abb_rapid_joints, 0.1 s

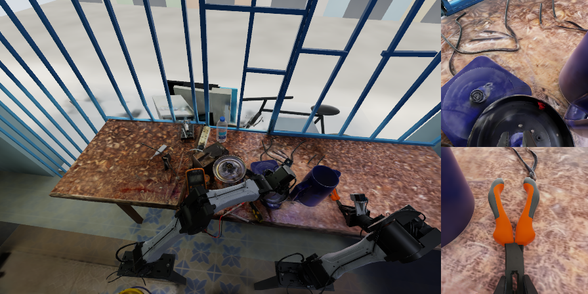R joints -63 113 55 -17 -53 -68, 280 -559 30, 78 22 -58, 24 -97 -5, 15. L joints -62 140 125 -26 -21 -14, 359 -235 140, 65 -45 -62, -60 -80 -5, 14. Camera -83 30 858, 65 2 -76, 6 -100 2
T_ROB_R: MoveAbsJ [-62.8,112.8,55.1,-17.5,-52.6,-68.0], vmax, fine, tool0;
T_ROB_R: g_MoveTo 14.9;
T_ROB_L: MoveAbsJ [-61.9,140.2,124.8,-26.1,-20.9,-14.2], vmax, fine, tool0;
T_ROB_L: g_MoveTo 13.8;

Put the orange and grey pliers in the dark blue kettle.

T_ROB_R: MoveAbsJ [-59.6,101.3,64.3,-31.3,-39.9,-69.5], vmax, fine, tool0;
T_ROB_R: g_MoveTo 0.0;
T_ROB_L: MoveAbsJ [-59.1,131.3,122.1,-33.0,-15.8,-7.9], vmax, fine, tool0;
T_ROB_L: g_MoveTo 13.7;
